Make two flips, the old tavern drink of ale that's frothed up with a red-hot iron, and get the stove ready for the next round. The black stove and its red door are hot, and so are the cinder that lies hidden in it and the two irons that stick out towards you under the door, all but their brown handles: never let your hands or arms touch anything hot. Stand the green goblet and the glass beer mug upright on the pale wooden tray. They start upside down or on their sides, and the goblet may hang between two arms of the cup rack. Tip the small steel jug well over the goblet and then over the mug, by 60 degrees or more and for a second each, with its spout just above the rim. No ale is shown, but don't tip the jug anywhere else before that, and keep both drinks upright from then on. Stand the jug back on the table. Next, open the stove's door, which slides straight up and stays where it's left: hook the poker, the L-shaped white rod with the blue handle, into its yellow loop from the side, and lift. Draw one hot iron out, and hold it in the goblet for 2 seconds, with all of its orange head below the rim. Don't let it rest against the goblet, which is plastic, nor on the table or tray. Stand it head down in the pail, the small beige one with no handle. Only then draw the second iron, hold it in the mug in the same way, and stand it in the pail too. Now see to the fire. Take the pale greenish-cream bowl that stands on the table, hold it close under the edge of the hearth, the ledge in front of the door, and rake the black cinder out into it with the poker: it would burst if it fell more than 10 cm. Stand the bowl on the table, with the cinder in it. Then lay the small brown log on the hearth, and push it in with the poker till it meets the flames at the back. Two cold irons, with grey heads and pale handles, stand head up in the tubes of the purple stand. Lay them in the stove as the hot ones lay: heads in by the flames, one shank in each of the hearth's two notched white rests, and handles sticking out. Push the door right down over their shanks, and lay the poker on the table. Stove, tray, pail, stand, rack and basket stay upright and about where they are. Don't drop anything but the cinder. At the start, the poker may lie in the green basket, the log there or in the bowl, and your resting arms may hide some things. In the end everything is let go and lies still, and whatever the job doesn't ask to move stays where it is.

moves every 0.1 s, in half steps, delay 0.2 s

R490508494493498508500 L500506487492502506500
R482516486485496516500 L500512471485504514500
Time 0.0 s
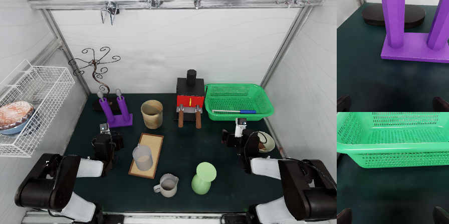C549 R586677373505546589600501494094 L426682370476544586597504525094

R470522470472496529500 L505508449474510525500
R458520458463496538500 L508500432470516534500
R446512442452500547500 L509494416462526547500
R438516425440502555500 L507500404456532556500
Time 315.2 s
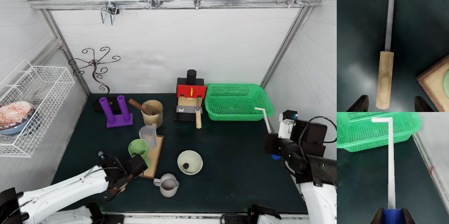C549 R601633335519569570596501474022 L450682314470588537572496569054

L480520490514502515500
L474510501511496510500
L478502504510496506500
L480500505508498507500
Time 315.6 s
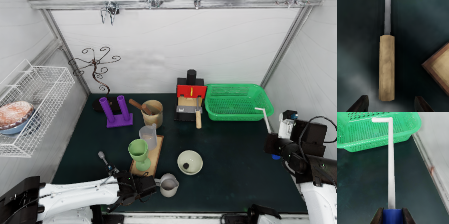C549 R601633335519569570596501474022 L451687310466584542575498566054

L479500503508498507500
L479498501506498508500
L479500501506498508500
L483498501503500507500
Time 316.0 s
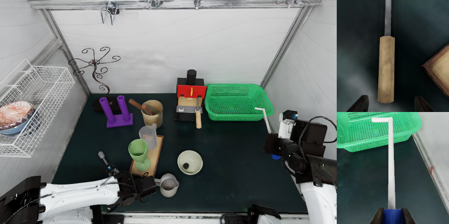C549 R601633335519569570596501474022 L451687311465583543575497566054

L487498500
L491496500
L493498499
L495498498
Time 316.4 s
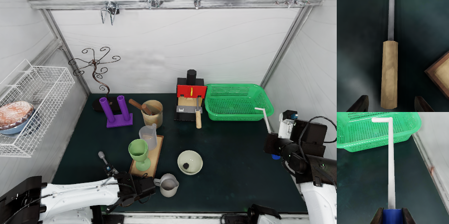C549 R601633335519569570596501474022 L450687311463581545575497566054

hold
hold
hold
hold
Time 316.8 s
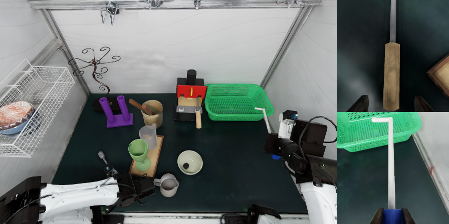C549 R601633335519569570596501474022 L449686311463581545575498566054

hold
L502510510502504499500
L501518521504508498500
L493530528504506498500
L489538532503502496500
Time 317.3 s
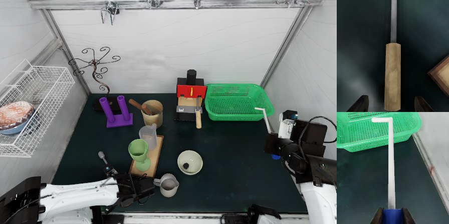C549 R601633335519569570596501474022 L448688311462581545576499565054

L496534529502502495500
L505526524504504494500
L512516521504504494500
L508512516504502494500
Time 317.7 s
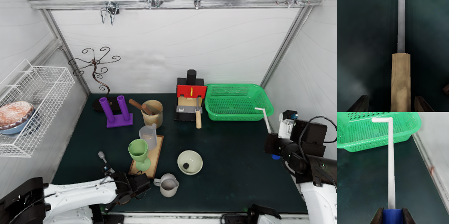C549 R601633335519569570596501474022 L444693313461581544575500566054

L507508514
L508506512
L511502510
L511502508
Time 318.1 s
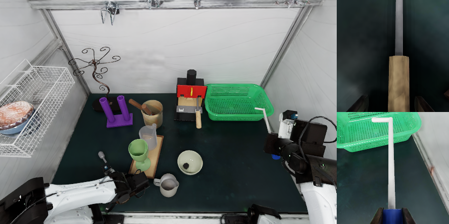C549 R601633335519569570596501474022 L444694314462581544575499566054

L509502509
L509502509
L508502507
L504502505
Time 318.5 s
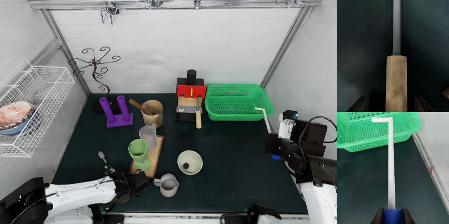C549 R601633335519569570596501474022 L444694315463581545575498566054

hold
hold
hold
hold
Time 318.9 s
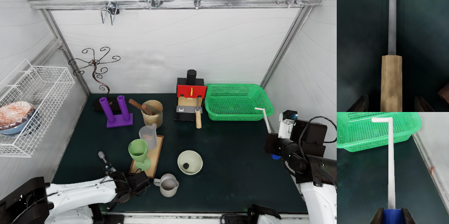C549 R601633335519569570596501474022 L445694316464581545575497566054

hold
L497500499501500502460
L497500499500500500460
L499500498500500500465
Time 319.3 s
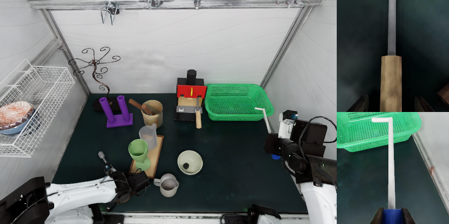C549 R601633335519569570596501474022 L445694316464581546575497566036

L500500500500500500479
L500500500500498500480
L500500500500498500479
L496484495497498504490
